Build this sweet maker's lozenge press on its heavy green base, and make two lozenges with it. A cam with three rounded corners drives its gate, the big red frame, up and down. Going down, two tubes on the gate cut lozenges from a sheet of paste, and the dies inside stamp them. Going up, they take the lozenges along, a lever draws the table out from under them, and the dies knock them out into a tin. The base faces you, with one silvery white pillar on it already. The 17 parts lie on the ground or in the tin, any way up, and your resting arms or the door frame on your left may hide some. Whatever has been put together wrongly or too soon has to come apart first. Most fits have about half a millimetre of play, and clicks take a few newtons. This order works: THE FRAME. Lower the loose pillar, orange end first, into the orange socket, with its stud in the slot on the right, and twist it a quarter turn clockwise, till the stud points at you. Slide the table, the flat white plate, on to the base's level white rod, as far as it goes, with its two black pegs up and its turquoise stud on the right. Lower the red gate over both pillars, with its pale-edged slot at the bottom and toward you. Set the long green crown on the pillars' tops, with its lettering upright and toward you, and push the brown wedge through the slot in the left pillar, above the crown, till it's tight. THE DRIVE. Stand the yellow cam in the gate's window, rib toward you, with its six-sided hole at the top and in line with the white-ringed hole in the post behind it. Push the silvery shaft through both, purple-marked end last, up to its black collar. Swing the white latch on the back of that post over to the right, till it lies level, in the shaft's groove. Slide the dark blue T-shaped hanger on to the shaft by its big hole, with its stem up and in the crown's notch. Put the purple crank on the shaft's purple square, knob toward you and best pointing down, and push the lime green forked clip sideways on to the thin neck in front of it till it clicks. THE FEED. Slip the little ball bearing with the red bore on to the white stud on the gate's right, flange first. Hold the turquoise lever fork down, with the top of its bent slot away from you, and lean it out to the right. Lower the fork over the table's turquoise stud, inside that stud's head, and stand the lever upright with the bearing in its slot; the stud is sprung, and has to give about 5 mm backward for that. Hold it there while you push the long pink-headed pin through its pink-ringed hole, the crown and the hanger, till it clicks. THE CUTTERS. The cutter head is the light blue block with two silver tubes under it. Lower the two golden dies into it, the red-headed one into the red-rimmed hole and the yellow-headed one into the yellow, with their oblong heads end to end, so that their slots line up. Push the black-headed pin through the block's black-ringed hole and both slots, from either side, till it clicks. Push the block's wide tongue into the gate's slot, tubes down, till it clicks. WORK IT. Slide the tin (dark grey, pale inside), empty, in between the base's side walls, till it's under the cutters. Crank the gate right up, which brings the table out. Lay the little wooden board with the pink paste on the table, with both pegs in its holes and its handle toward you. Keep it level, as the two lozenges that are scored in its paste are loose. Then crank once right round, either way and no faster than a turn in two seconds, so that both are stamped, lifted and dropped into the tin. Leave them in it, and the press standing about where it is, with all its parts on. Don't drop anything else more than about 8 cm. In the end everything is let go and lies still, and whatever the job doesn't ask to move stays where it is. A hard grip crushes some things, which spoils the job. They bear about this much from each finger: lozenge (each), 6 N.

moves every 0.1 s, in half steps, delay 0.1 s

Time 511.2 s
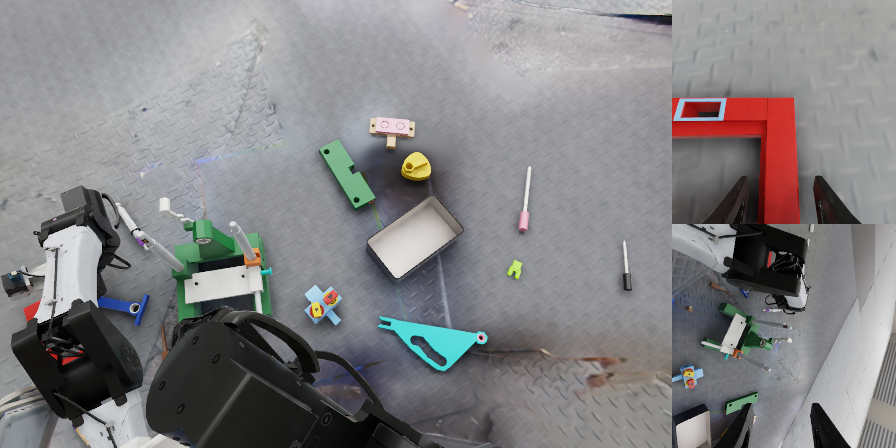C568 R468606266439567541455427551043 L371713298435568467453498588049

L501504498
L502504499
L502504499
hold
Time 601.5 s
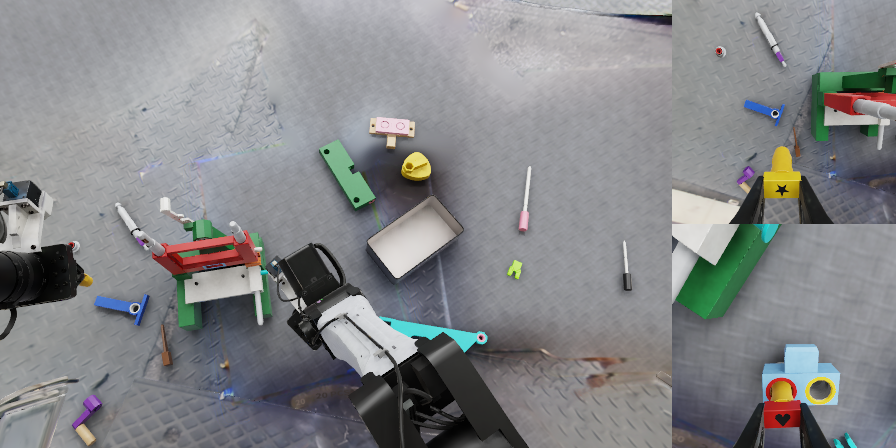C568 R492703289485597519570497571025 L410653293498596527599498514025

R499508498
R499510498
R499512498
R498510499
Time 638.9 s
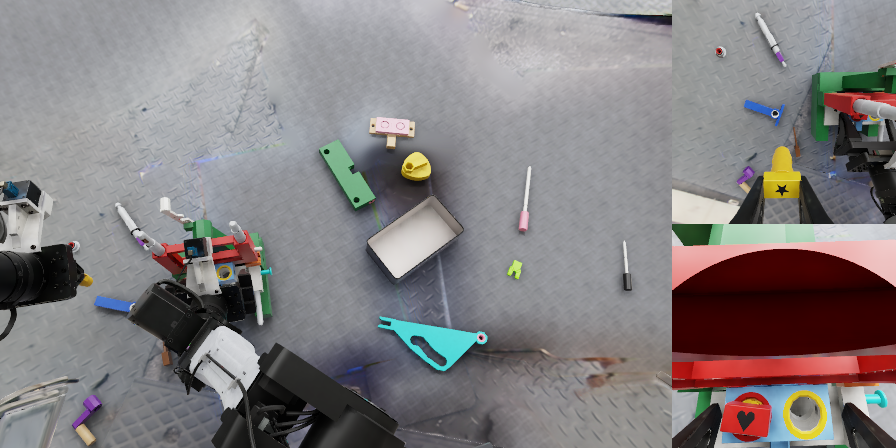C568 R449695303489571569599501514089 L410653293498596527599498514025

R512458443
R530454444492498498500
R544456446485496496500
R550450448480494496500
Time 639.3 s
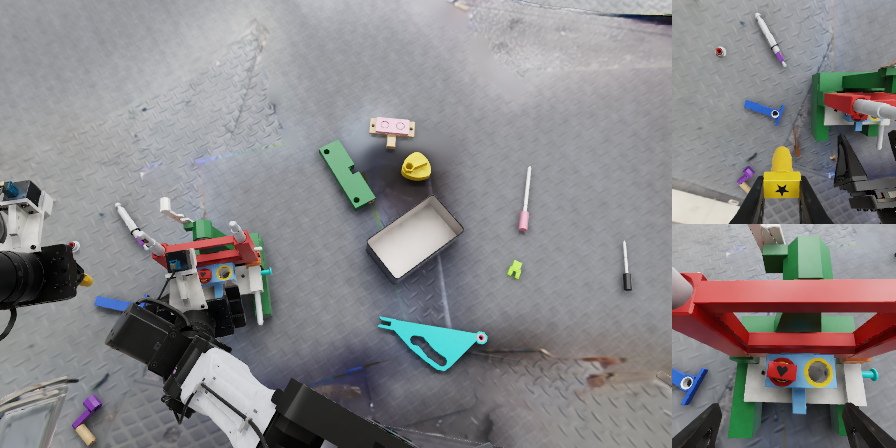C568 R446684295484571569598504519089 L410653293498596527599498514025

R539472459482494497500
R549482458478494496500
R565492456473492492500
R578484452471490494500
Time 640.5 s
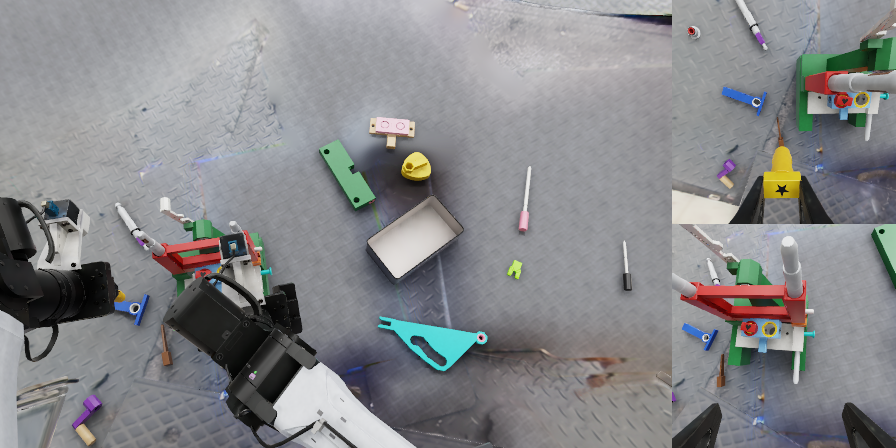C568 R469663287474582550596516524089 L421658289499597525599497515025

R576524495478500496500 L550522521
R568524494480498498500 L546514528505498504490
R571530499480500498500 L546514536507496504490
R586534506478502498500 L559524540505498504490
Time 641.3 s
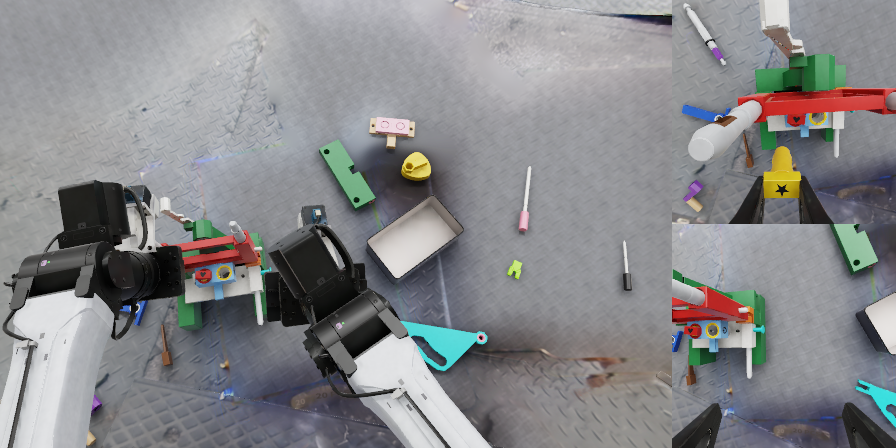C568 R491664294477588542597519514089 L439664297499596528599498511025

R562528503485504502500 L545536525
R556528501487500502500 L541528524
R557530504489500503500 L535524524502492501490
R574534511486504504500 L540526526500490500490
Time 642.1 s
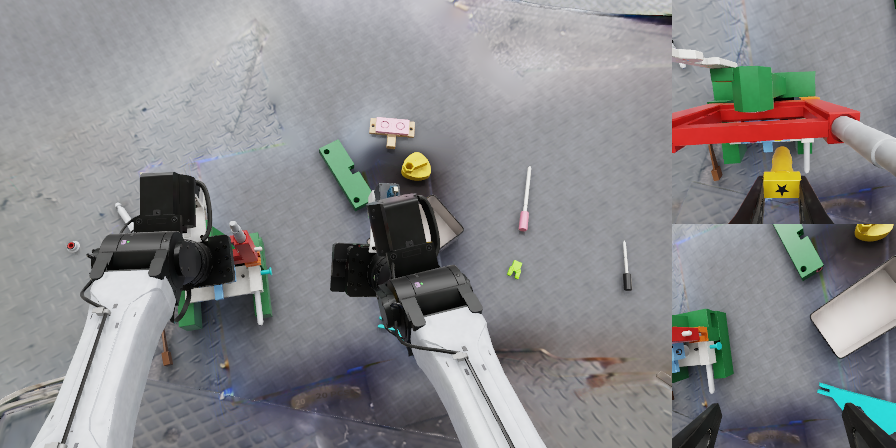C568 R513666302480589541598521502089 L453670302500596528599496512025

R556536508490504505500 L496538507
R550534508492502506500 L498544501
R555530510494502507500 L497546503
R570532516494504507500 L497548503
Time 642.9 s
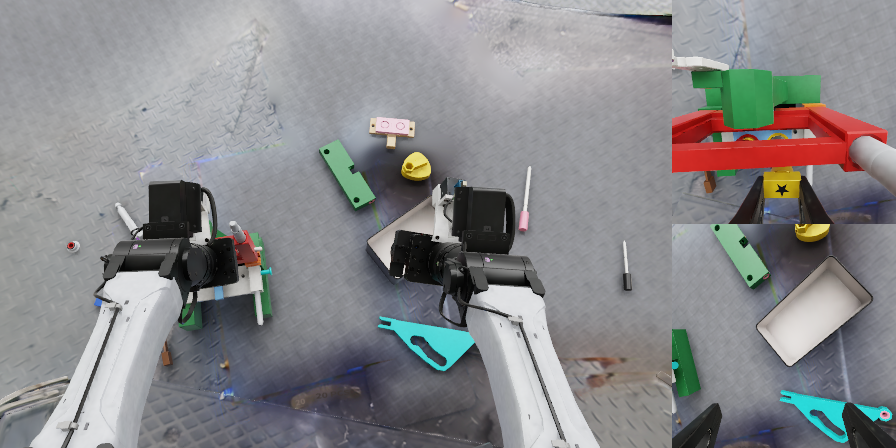C568 R535672306483590540597522491089 L453676304500596529599496513025

R556522514498502506500 L496520499
R552522513501500504500 L496520499
R557522512501500504500 L497518497
R571526514502502507500 L499514498
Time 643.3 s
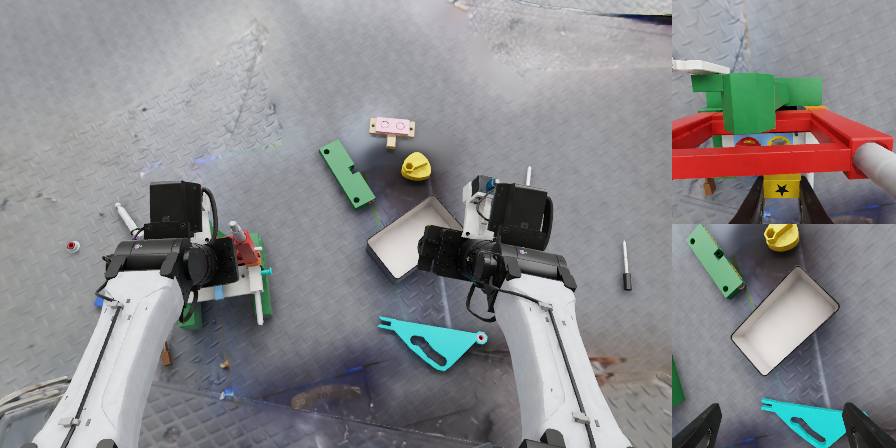C568 R546674308485590542597522487089 L453677304499596528599496514025

R557522510500502506500 L499506498
R554522507501500504500
R557522506503500505500
R571528506503502505500
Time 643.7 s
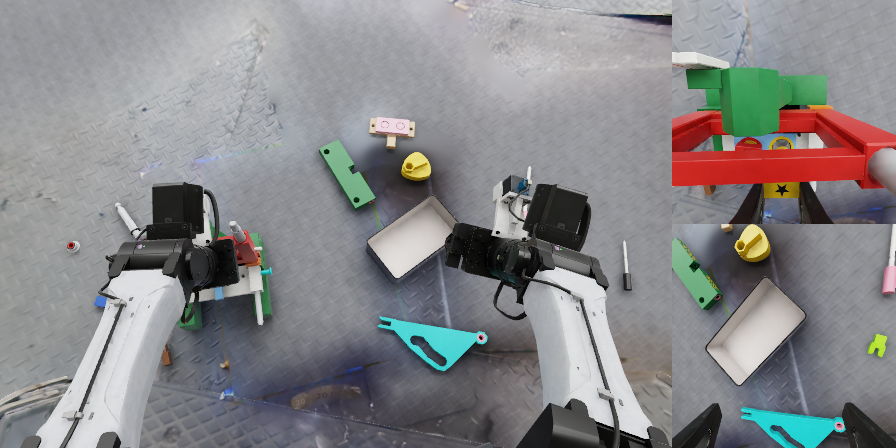C568 R557676310487589543596522483089 L453679304499596528599497515025

R558526502501502504500
R554526501501500504500
R558526500503500505500
R573530500503502505500
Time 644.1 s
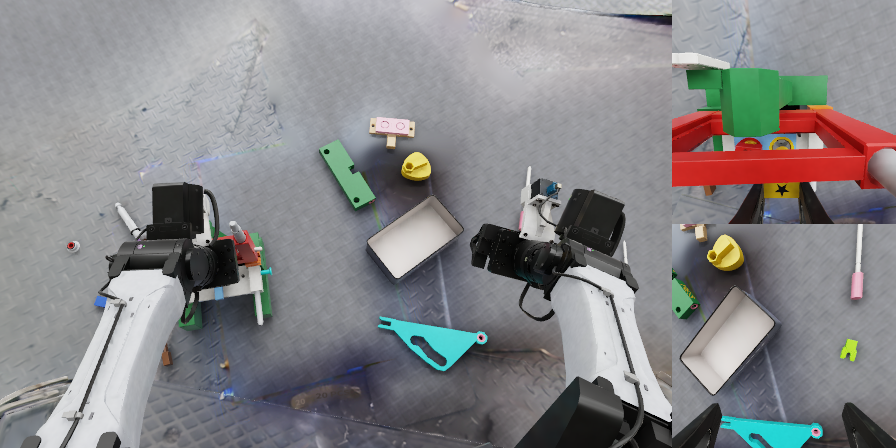C568 R568678310490589544596521480089 L452679304499596528599497515025

R557528498
R554528494503500505500
R555528495503498503500
R570534495503500503500
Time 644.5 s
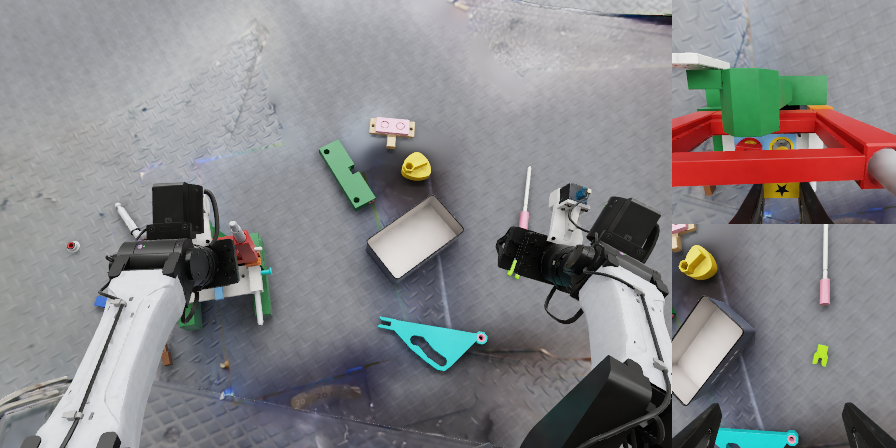C568 R579681310493589546595520477089 L452679304499596528599497515025

R556532493
R555532491503498505500
R557534489503496503500
R570538489503498503500
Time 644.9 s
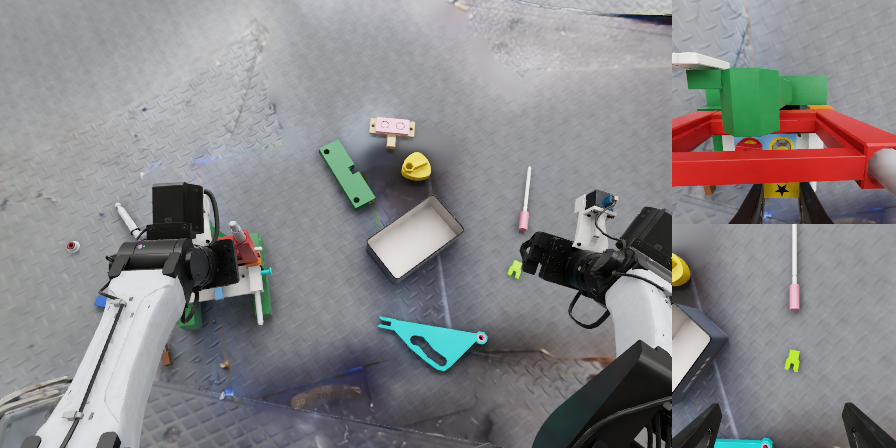C568 R590684309496588547595518475089 L452679304499596528599497515025

R553534488
R549536487503498503500
R554536486503496503500
R567542484504496501500
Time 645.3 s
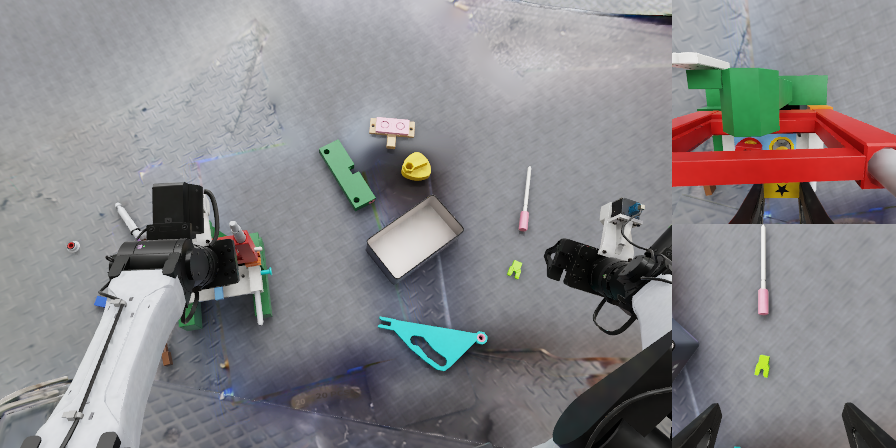C568 R601687307499588548595515474089 L452679304499596528599497515025

R552538486
R551540483501496502500
R552542486502494501500
R565548483502494501500
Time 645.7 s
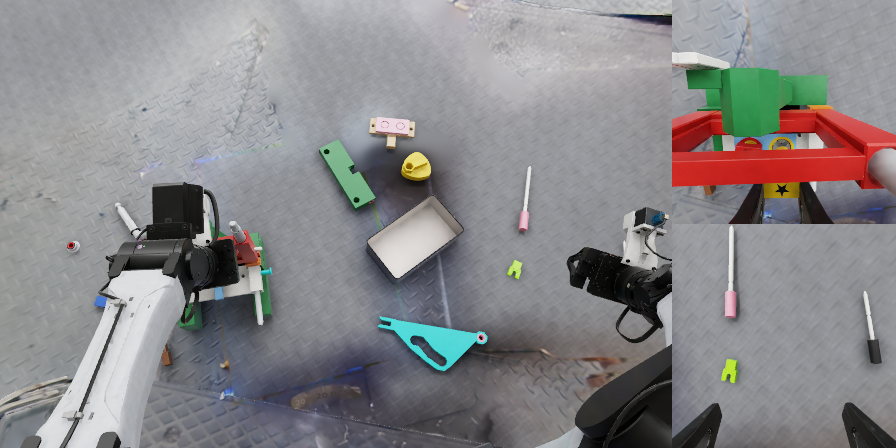C568 R613690305503587548596512473089 L453679304499596528599497515025

R547544482
R547546480501494502500
R550548485502492501500
R558552487502490499500
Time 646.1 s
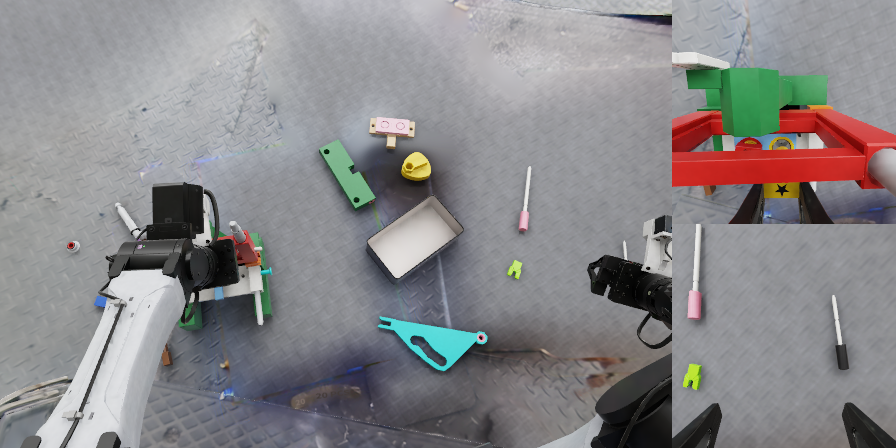C568 R623693303506587549596508474089 L452679304499596528599497515025

R544550485501492502500
R533548487499492502500
R525544493501490502500
R524544496501490502500
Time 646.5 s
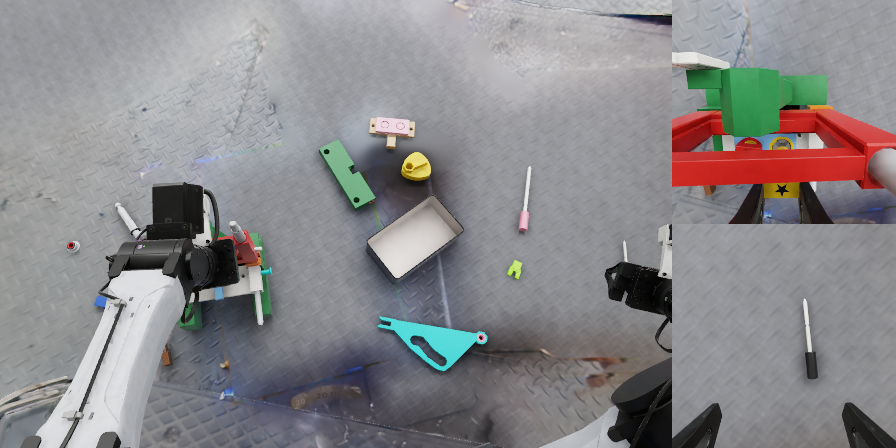C568 R633697302509587549597503477089 L452679304499596528599497515025

R519546493499492504500
R513544491498492506500
R509540490500494506500
R505540489500494508500
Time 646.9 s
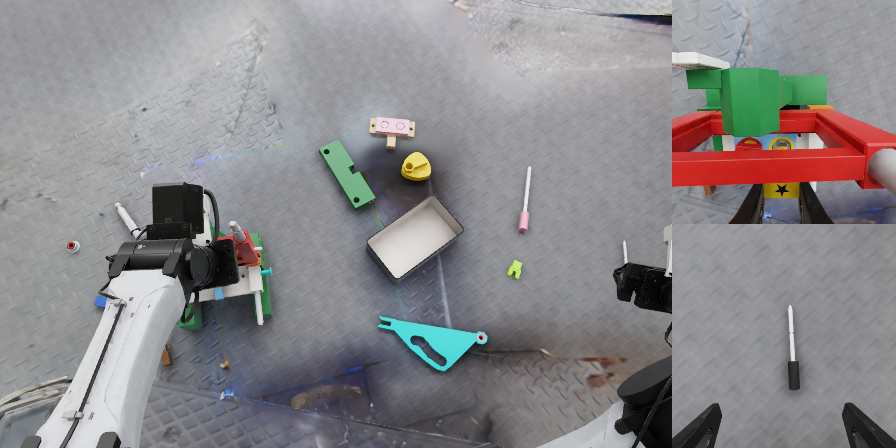C568 R638699303511586549598498481089 L452679304499596528599497515025

R502542486500496508500
R501544488499496510500
R501544488499496510500
R499540489499496510500
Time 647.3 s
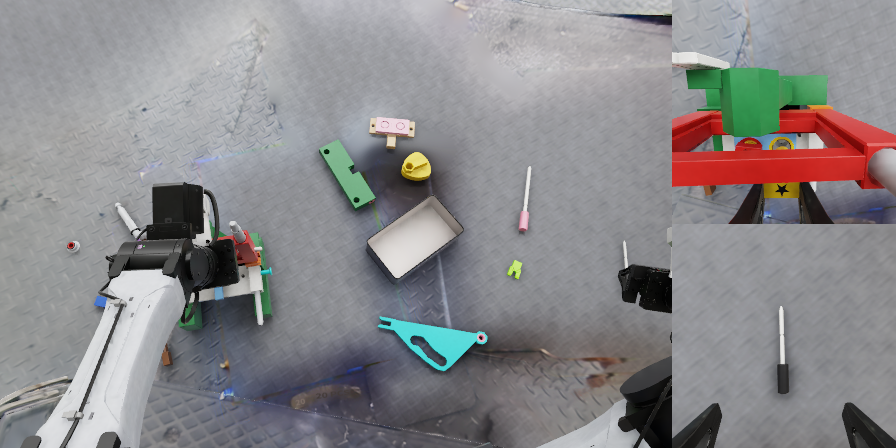C568 R641701303512586550598496483089 L453679304499596528599497515025

R491538487499498512500
R485536485499498512500
R483536487498500514500
R483536487498500514500
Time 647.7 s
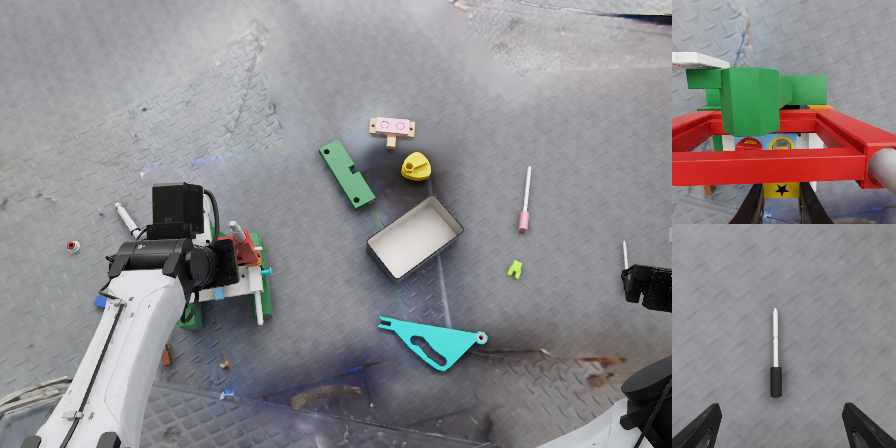C568 R642701303513586550599495484089 L453679304499596528599497515025

R483536487498500514500
R485532487499500512500
R488520492500500508500
R492506498
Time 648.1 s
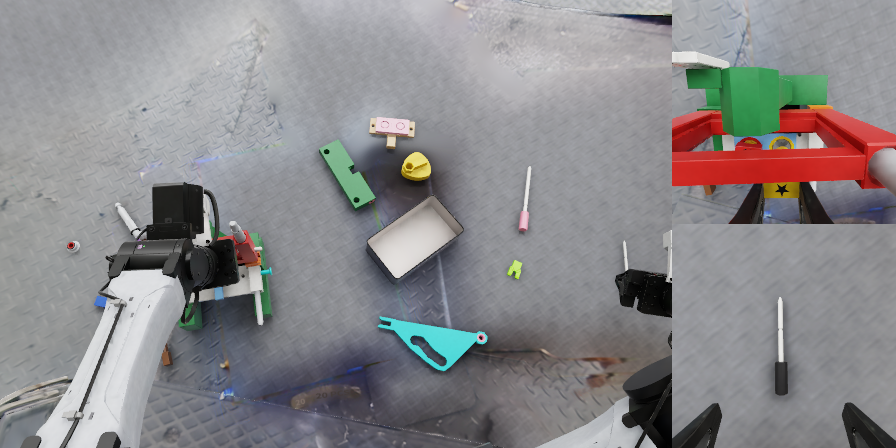C568 R641705302509587548599499483089 L453679304499596527599497515025

R493500502
R496500501
R496502501
hold
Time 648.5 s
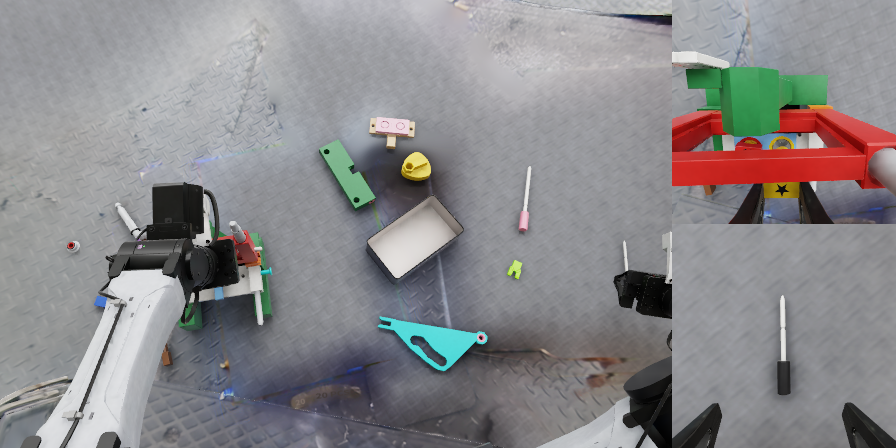C568 R641705302508587549599500483089 L453679304499596527599497515025

hold
hold
hold
hold
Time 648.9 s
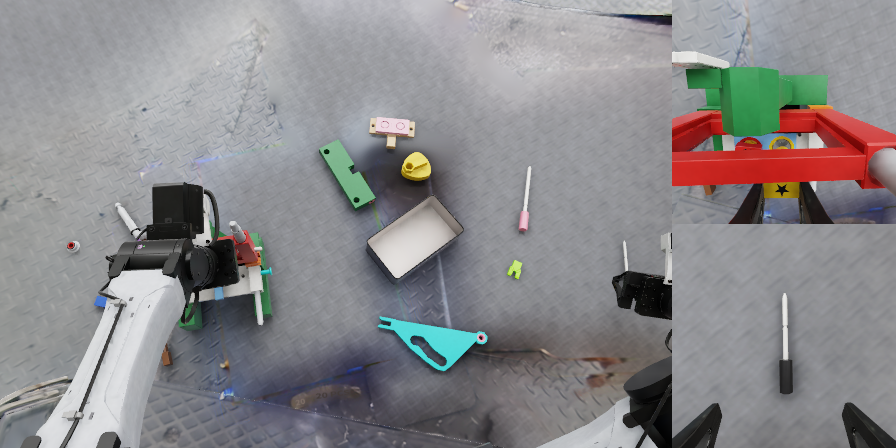C568 R640706302507587549599501483089 L453679304499596527599497515025

R502496501
R504496501
R504496501500500500460 L502502501
R502496501500500500460 L502506501499500502490
R504496501500500500471 L499508502501500504490
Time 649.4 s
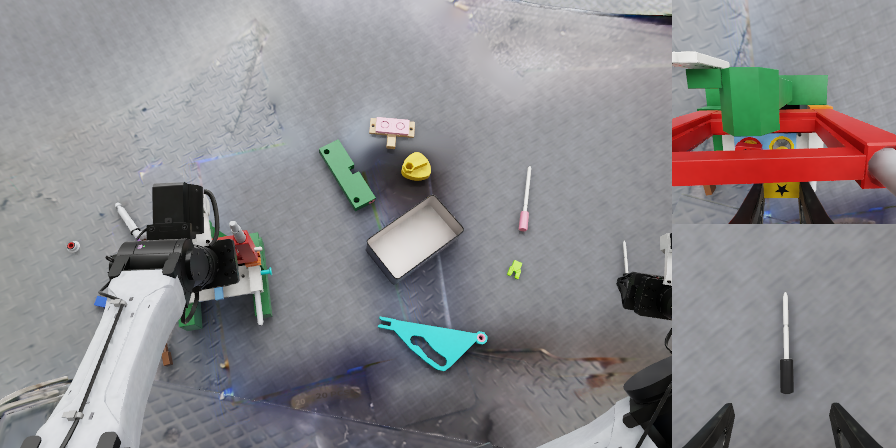C568 R640706301507587549599501483060 L453679304499596527599497515025

R502496501500500500492 L499510502
R502496501 L499510504500498506490
R501496502 L500510508502498507490
R502496501 L500510508503498505490
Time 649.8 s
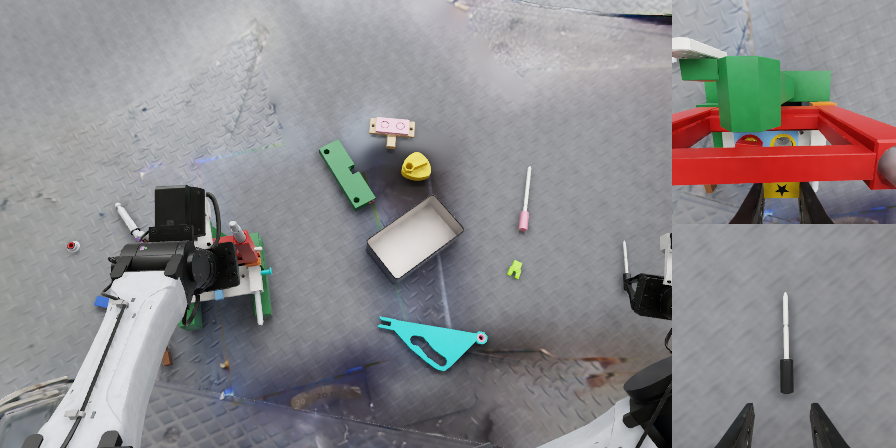C568 R640706301507587549599501483042 L452680303497596526599499515025

R504496501 L498510508
R504496501 L498512508
L498510508
L498512508
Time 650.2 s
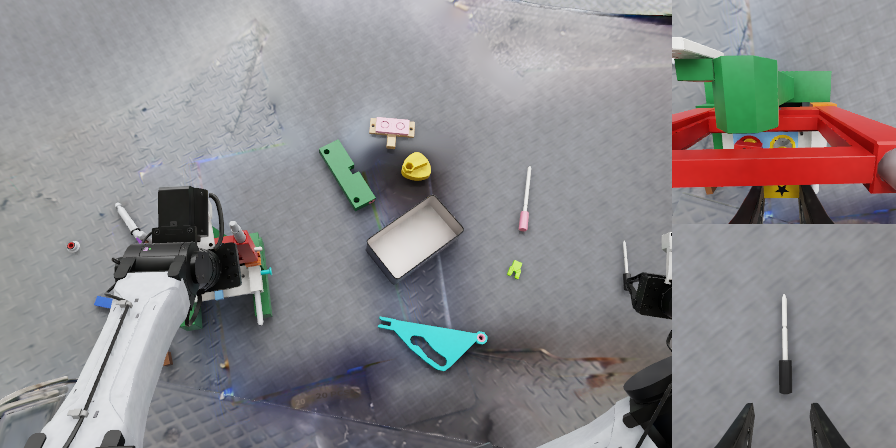C568 R640705302508587549599501483042 L453680303497596527599499515025

L498516508
L498518506
L498518506
L498520506
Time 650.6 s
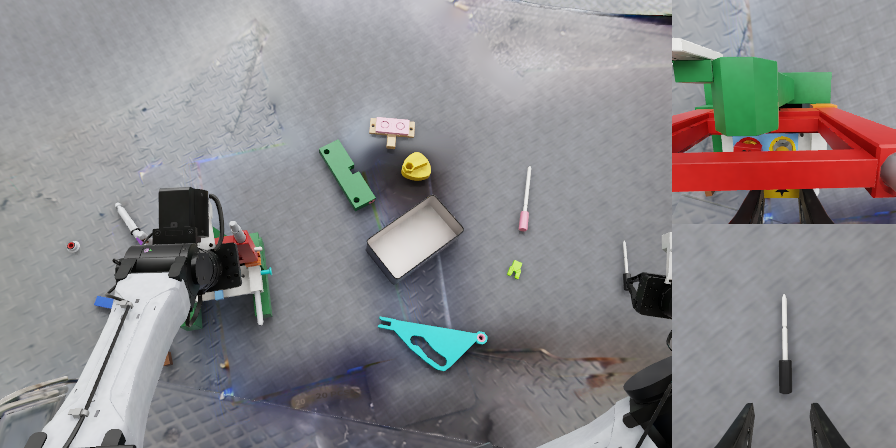C568 R640705302507587549599501483042 L453681303497596527599499515025

L498520508
L498518508
L498518506
L498518506
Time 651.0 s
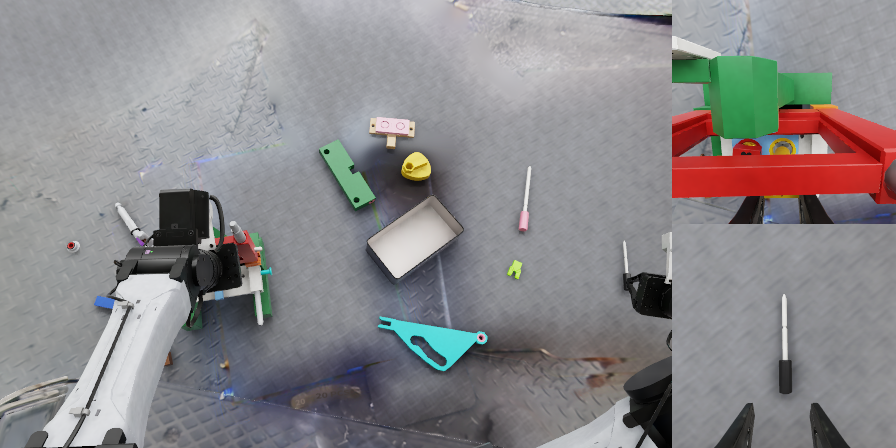C568 R640705302507587549599501483042 L453681303496596528599499515025

L499518504
L499516504
L497516503
L498514501
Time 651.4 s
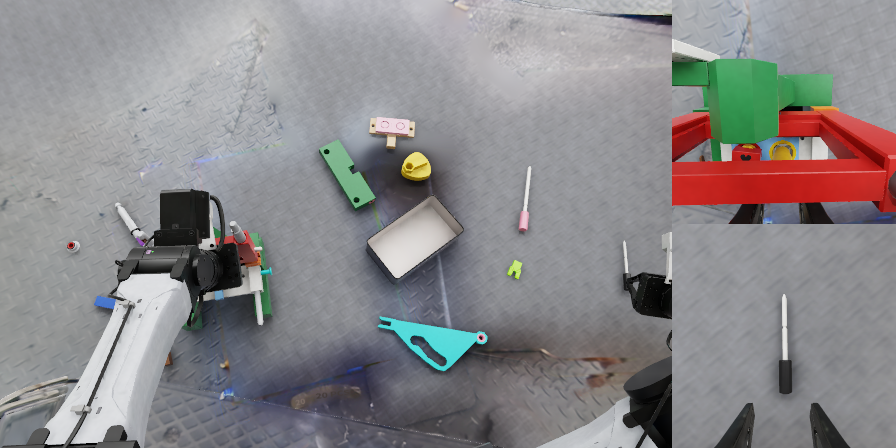C568 R640705302507587549599501483042 L452682303496596528599499515025

L499508502
hold
hold
hold
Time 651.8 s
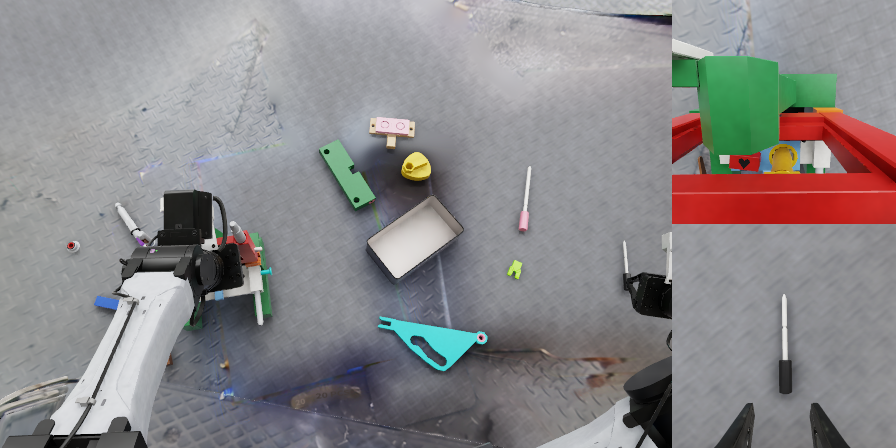C568 R640705302507587549599501483042 L452684304495596527599500516025

hold
L500504500496500499490
L501508498494502498490
L501510498492502498490
L501510498490502497490
L501508498493502496490
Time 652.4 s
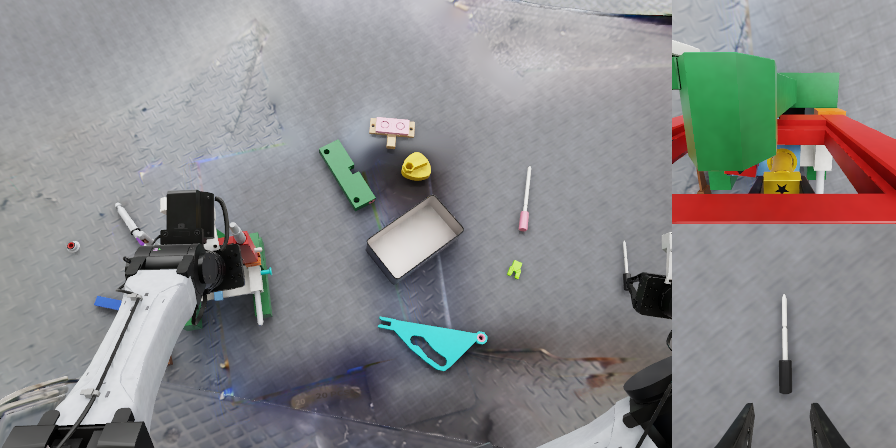C568 R640705302507587549599501483042 L453686304496597526599500516025

L502508499495502496490
L503506497
L502506499
L502506499
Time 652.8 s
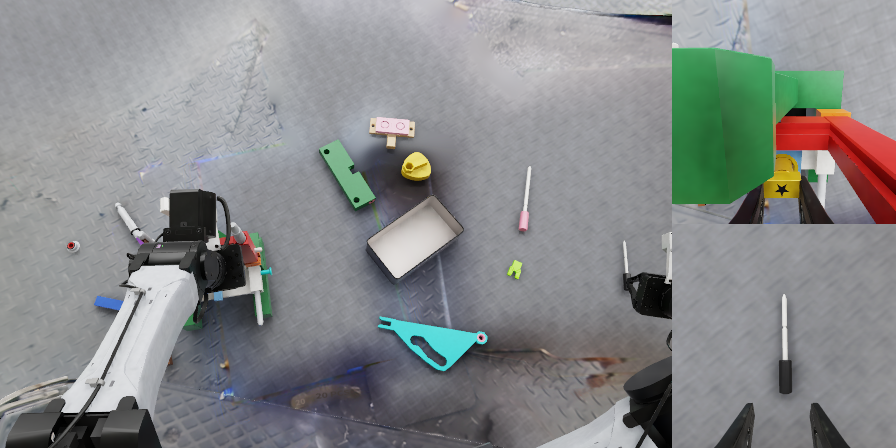C568 R640705302507587549599501484042 L453688304496597524599501516025

L502506499
L503508497
L502506499
L503506497
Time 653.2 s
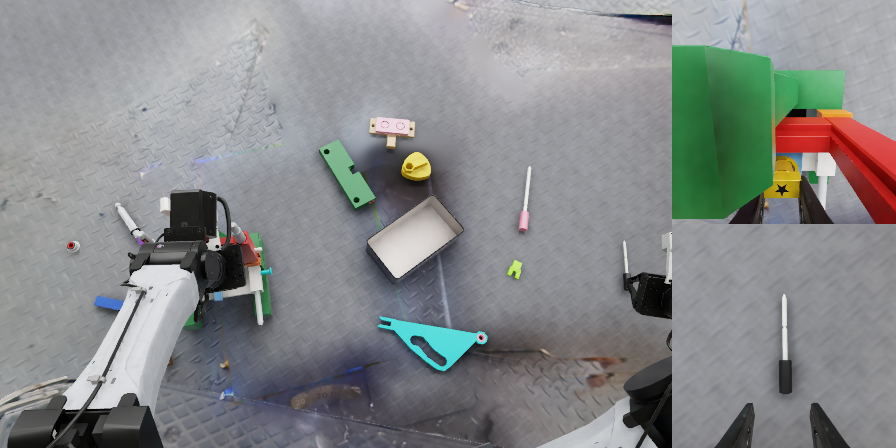C568 R640705302507587549599501484042 L453688304496597524599501516025

L503504497
L503504497
L503504497
L503504497
L503502497
L503502497
L503502497
L503502497
L503502497
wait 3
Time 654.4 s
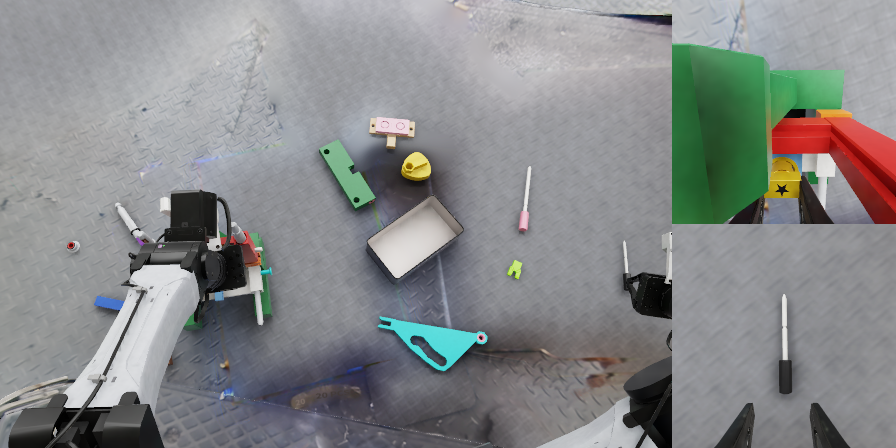C568 R640705302507587549599501484042 L453689304496597524599500515025

L501502498498500499514
L501502498498500499505
hold
L496496501
L495494503
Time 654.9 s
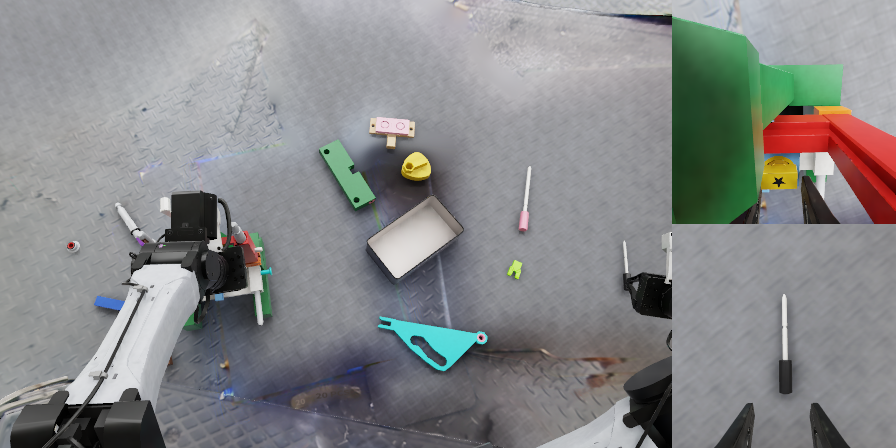C568 R640705302507587549599501484042 L453690303498597522599499515031

L495494503
L495494503
L497494503
L497494503
L497494503
L498494506
L498494506
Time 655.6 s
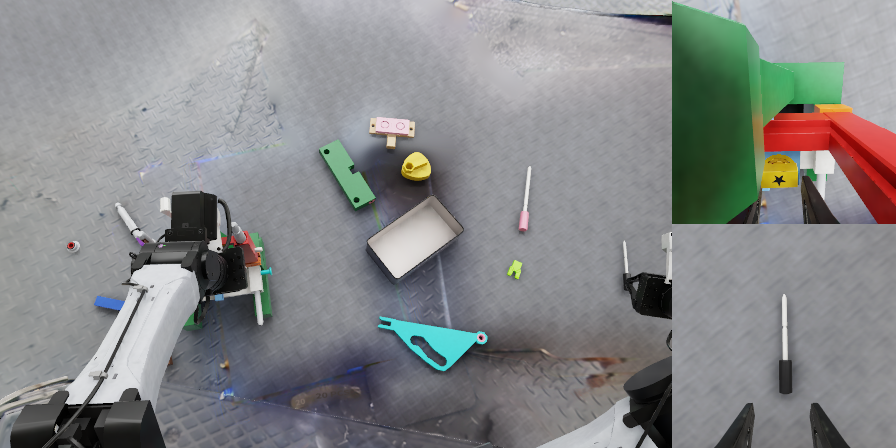C568 R640705302507587549599501484042 L453690303498598522599499515031

L498494506
L498494506
L498494506
L500494506
L501494504
L501494504
L501494504
L501494504
R502512507 L501494504
R506524514501498498500 L501494504
R510534517 L499494504
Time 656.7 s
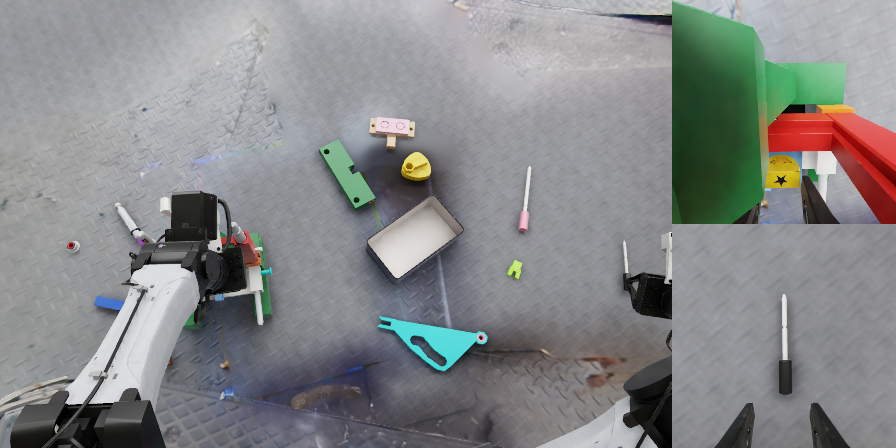C568 R641706302507587549599501484042 L453690303497598522599500515031

R510534517 L499496504
R508522517 L499496502
R507512519 L501496502
R507508521
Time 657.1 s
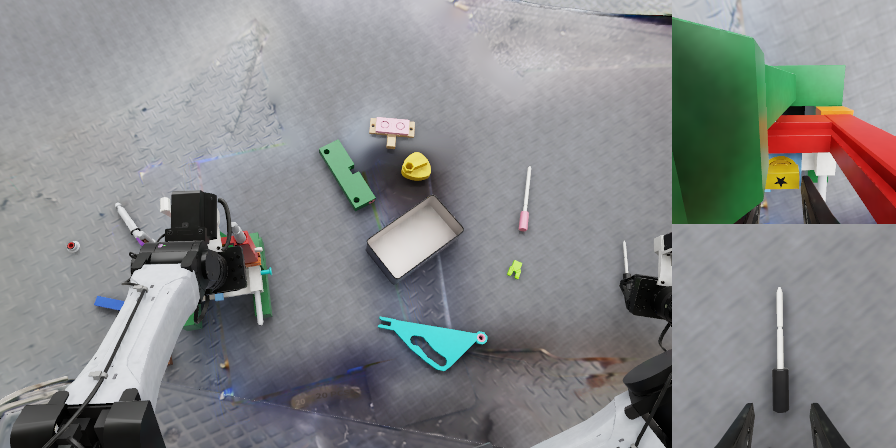C568 R642712303507587548599501484042 L453690303497597522599500515031

R505508518
R504512516
R502514515
R502514515
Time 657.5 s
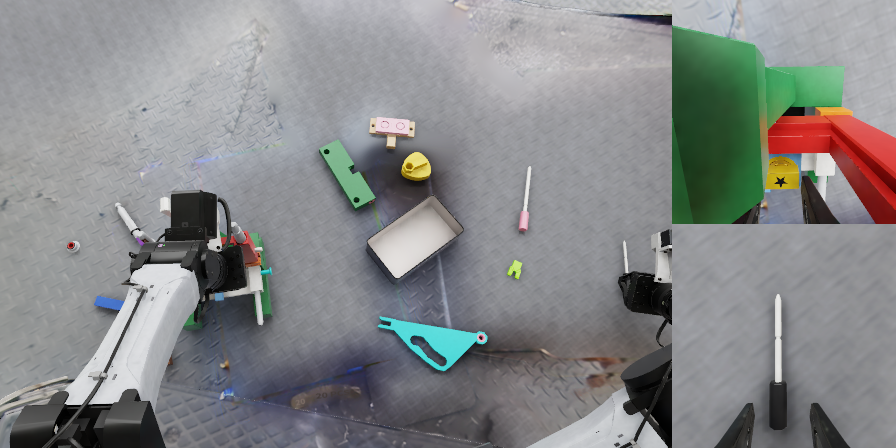C568 R642714305507587549599501485042 L453689303497597523599499515031

R502508513
R502504509
R502500507
R503498505
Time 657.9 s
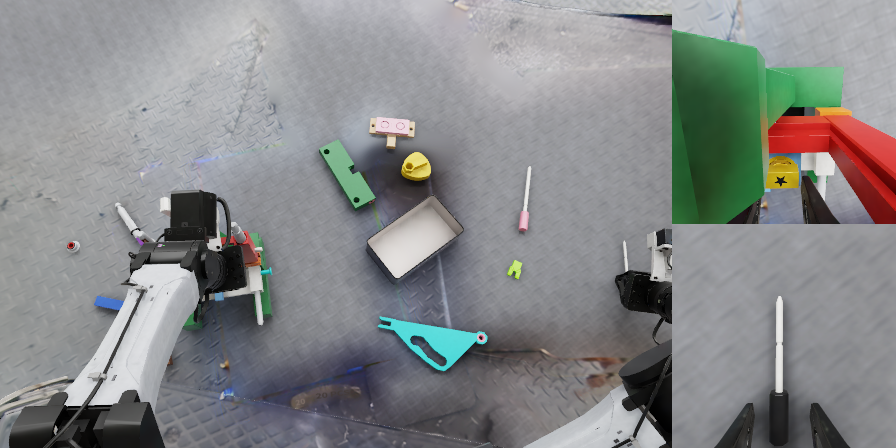C568 R642716306507587549599500485042 L453689303497597523599499515031

R503498505
R501498504
R501498504
hold
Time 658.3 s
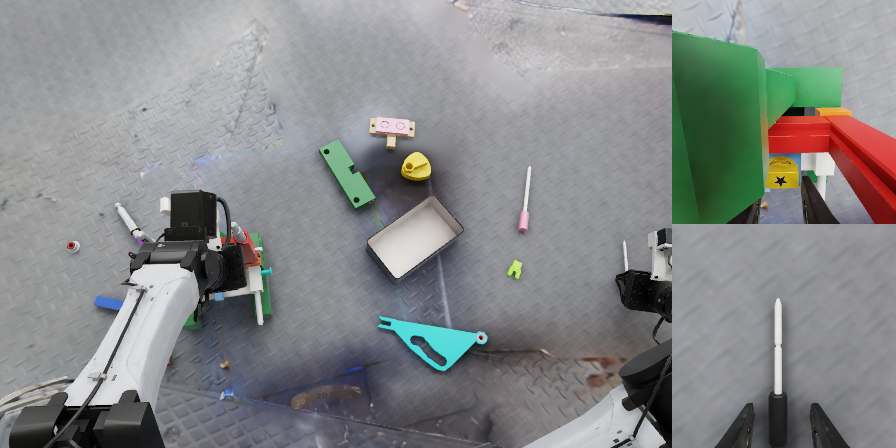C568 R642716306507587549599500485042 L453689304497597523599499515030

hold
hold
R503500497
hold
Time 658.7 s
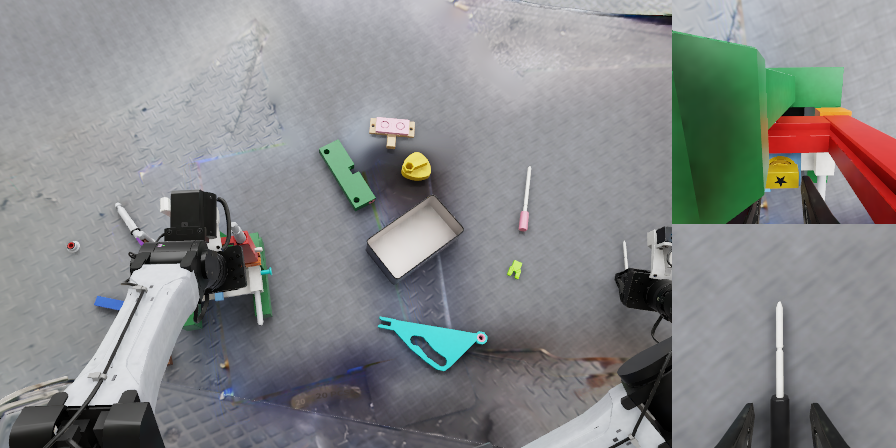C568 R642716307508587549599500484042 L453689304497597523599499515030

R502498499500500500460
R502500499500500500460
R502498499500500500482
R499500498500500500489
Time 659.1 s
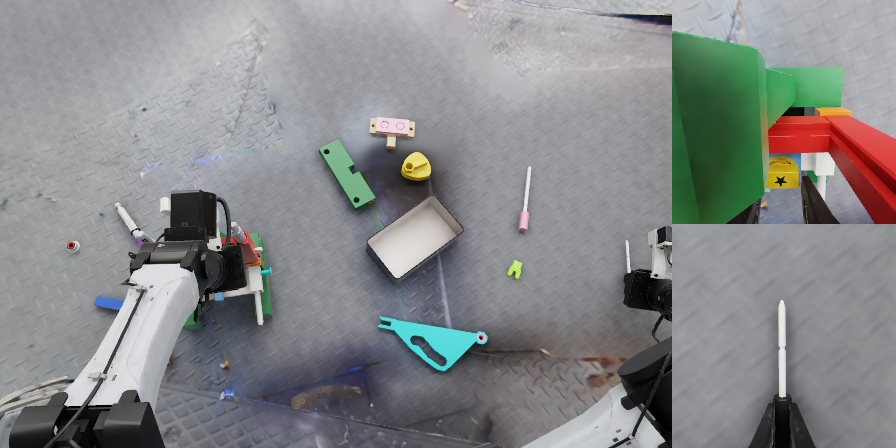C568 R643715307508587549599500484012 L453689304497597523599499515030

R499502498500500500489
R499502498499500502489
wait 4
R492476500 L499480496
R488452499 L498460491502500501500
R473428499 L499448489
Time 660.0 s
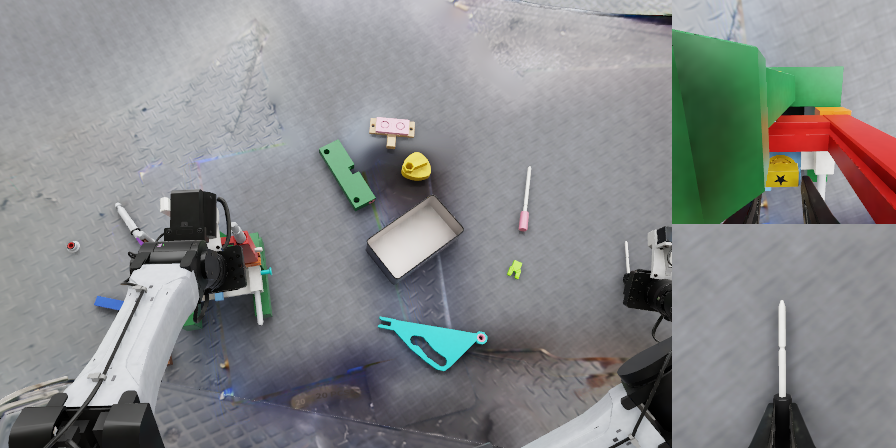C568 R642716306507587549599501484012 L453688303497597523599499515030

R461404499 L499448487
R454390501 L499458487499500502500
R441408508509490490490 L494454477498498501500
R427440508510480488490 L486442469498498501500
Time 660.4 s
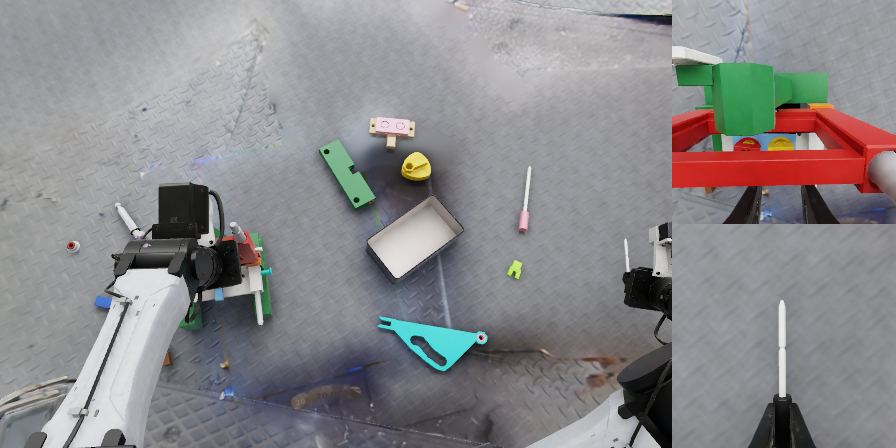C568 R636706305506587548599502484012 L453679303497596526599499515030

R417468507512474487490 L481428465500498500500
R419474514515470484490 L473420463502498499500
R424466520520466481490 L470422460502498499500
R430454526523464477490 L473428457501498498500
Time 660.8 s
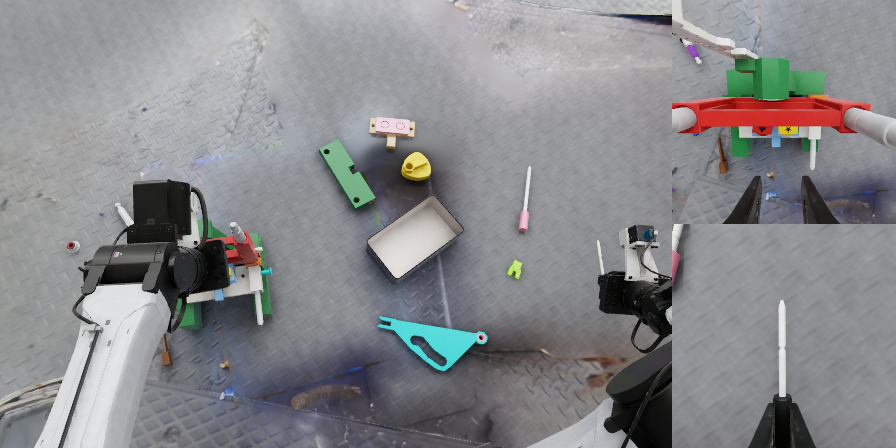C568 R622706303502587549600501494012 L450666299496595530599499517030

R457450527523472479490 L485458466
R455452527523472479490 L485458465497500497500
R445458524523470479490 L482456462497500497500
R424462520520466481490 L475442456499500498500
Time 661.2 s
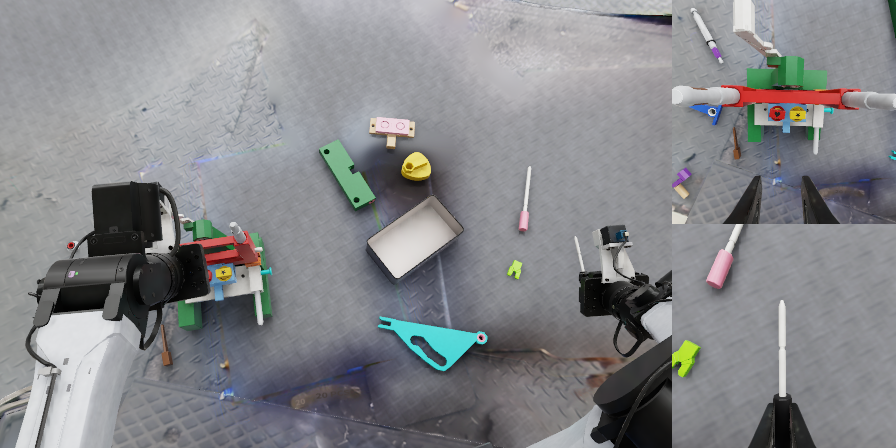C568 R613704304501584554600495506012 L447656295495595532598499518030

R441462523519472485490 L481452465
R445460524521472483490 L481450465501500498500
R442460521522472481490 L477454462501498496500
R423464515522468481490 L471446456501496496500
